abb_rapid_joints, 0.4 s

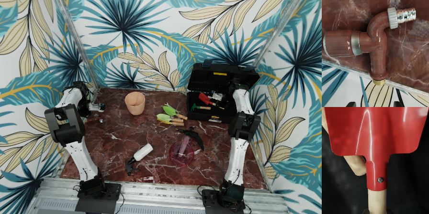R joints -11 148 145 -69 -13 -76, 565 -372 73, 33 17 -93, 88 -41 24, 16. L joints 23 118 99 -60 -7 96, 398 494 91, 11 20 -97, -95 -28 -16, 38. Camera -101 20 817, 64 1 -77, 6 -100 3
T_ROB_R: MoveAbsJ [-10.7,147.6,145.2,-68.7,-13.5,-75.9], vmax, fine, tool0;
T_ROB_R: g_MoveTo 16.1;
T_ROB_L: MoveAbsJ [22.8,117.8,99.0,-60.1,-7.5,96.0], vmax, fine, tool0;
T_ROB_L: g_MoveTo 38.0;

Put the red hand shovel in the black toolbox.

T_ROB_R: MoveAbsJ [-11.0,149.9,140.9,-65.5,-15.7,-79.6], vmax, fine, tool0;
T_ROB_R: g_MoveTo 35.2;
